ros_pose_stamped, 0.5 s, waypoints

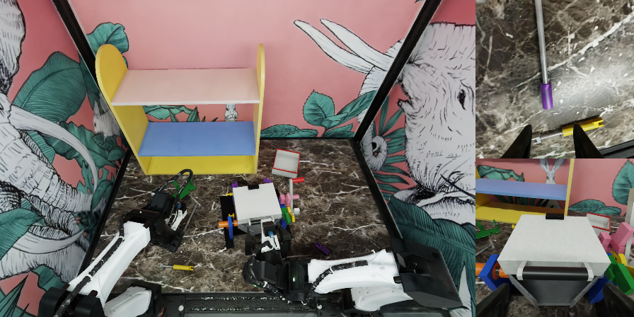R 193 -44 160, 96 12 -25, 14 -99 4, 92. L 186 257 76, 15 -8 -99, -36 -93 2, 40. Camera -112 36 878, 64 0 -77, -1 -100 0
right_pose: {position: {x: 0.1934, y: -0.0443, z: 0.1600}, orientation: {x: -0.789, y: -0.065, z: -0.610, w: 0.028}}
right_gripper: {position: 0.0916}
left_pose: {position: {x: 0.1863, y: 0.2567, z: 0.0763}, orientation: {x: 0.980, y: -0.181, z: 0.080, w: 0.026}}
left_gripper: {position: 0.0401}

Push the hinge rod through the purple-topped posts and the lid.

right_pose: {position: {x: 0.1952, y: -0.0588, z: 0.1895}, orientation: {x: -0.842, y: -0.095, z: -0.532, w: -0.002}}
right_gripper: {position: 0.0928}
left_pose: {position: {x: 0.1813, y: 0.2646, z: 0.0564}, orientation: {x: 0.982, y: -0.165, z: 0.089, w: 0.013}}
left_gripper: {position: 0.0395}
